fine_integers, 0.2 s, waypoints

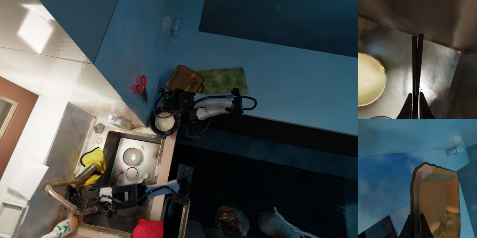R 159 -295 179, 33 -71 -62, -32 -71 63, 9. L 409 402 -100, -5 42 -90, 94 32 10, 8. Camera 55 106 1088, 6 -26 -96, -98 -21 0
15893,-29508,17875,22987,-2155,5673,900,40908,40218,-9970,-16085,-23033,-4657,814

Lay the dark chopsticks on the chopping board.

15066,-31985,17542,22357,-2370,4468,0,41603,36767,-6319,-17604,-22178,-4813,0
